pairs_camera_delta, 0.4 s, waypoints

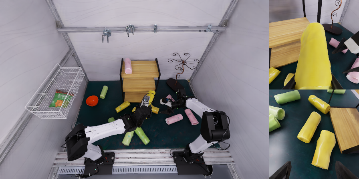R 214 148 874, -79 28 54, 10 -81 58, 77. L 87 107 762, 39 -43 82, 91 30 -28, 40. Camera 892, -1 -65 -76

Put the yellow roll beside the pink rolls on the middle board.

R: position x=+11 y=+8 z=+40 rotation rx=-9.7 ry=+0.8 rz=+14.7 grip=+1 | L: position x=+12 y=-19 z=+15 rotation rx=+5.2 ry=-8.9 rz=-11.0 grip=-40
